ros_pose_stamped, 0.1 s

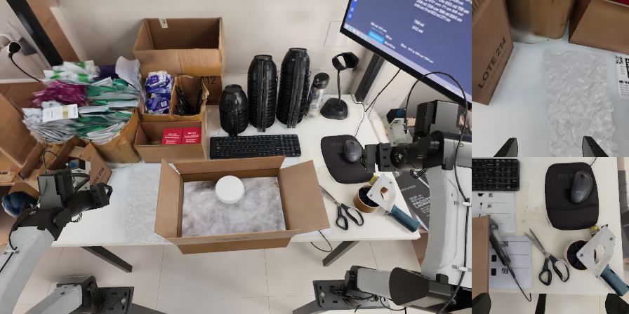R 276 -426 320, 49 1 -87, 0 -100 -1, 92. L 292 371 159, 67 -9 -74, 8 -98 19, 53. Camera -96 -46 911, 55 0 -83, -3 -100 -1
right_pose: {position: {x: 0.2763, y: -0.4261, z: 0.3199}, orientation: {x: -0.967, y: -0.001, z: -0.255, w: 0.004}}
right_gripper: {position: 0.0922}
left_pose: {position: {x: 0.2920, y: 0.3707, z: 0.1591}, orientation: {x: 0.930, y: 0.071, z: 0.353, w: 0.074}}
left_gripper: {position: 0.0525}

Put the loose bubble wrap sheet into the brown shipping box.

left_pose: {position: {x: 0.2896, y: 0.3643, z: 0.1325}, orientation: {x: 0.924, y: 0.098, z: 0.360, w: 0.086}}
left_gripper: {position: 0.0438}
